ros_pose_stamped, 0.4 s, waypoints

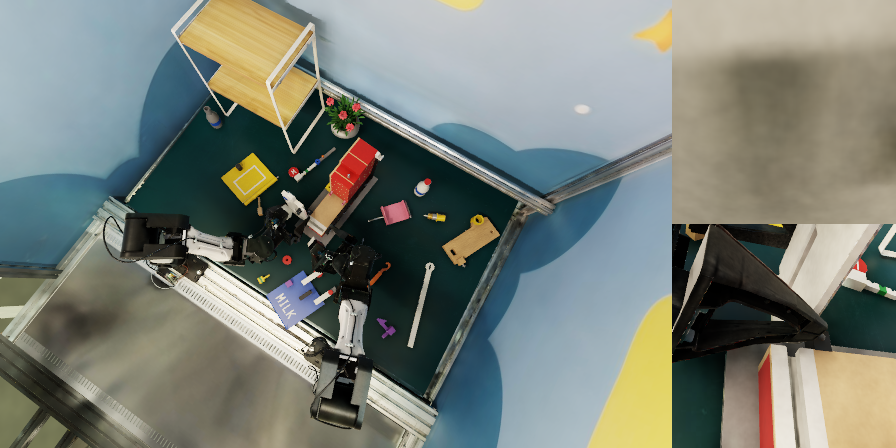R 289 -75 84, 29 83 -48, 94 -15 31, 91. L 319 47 75, 97 -9 -23, -10 -100 -1, 78. Camera 183 -180 1007, 18 11 -98, 53 -84 1
right_pose: {position: {x: 0.2891, y: -0.0754, z: 0.0836}, orientation: {x: -0.602, y: -0.614, z: -0.463, w: 0.215}}
right_gripper: {position: 0.0912}
left_pose: {position: {x: 0.3190, y: 0.0470, z: 0.0754}, orientation: {x: 0.785, y: -0.041, z: 0.618, w: 0.028}}
left_gripper: {position: 0.0784}

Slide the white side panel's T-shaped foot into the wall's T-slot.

right_pose: {position: {x: 0.2891, y: -0.0755, z: 0.0834}, orientation: {x: -0.603, y: -0.614, z: -0.462, w: 0.216}}
left_pose: {position: {x: 0.3175, y: 0.0332, z: 0.0732}, orientation: {x: 0.787, y: -0.037, z: 0.615, w: 0.023}}
left_gripper: {position: 0.0385}
